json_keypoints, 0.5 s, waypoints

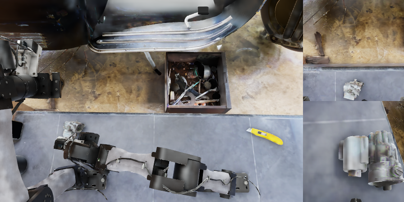R 150 278 39, 41 57 -71, 91 -25 33, 0. L 279 313 307, 46 0 -89, -1 -100 -1, 92. Camera 44 -5 885, 30 1 -95, 2 -100 0
{"right": {"points": [100.3, 209.4, 124.3, 140.6, 280.3, 35.6, 158.8, 275.4, 42.2]}, "left": {"points": [223.9, 312.4, 413.7, 278.2, 256.6, 306.6, 279.3, 368.6, 307.4]}}

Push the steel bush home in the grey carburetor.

{"right": {"points": [109.5, 219.7, 109.3, 149.4, 290.1, 20.1, 167.6, 285.3, 26.7]}, "left": {"points": [223.8, 312.4, 413.8, 278.1, 256.5, 306.7, 279.2, 368.5, 307.5]}}
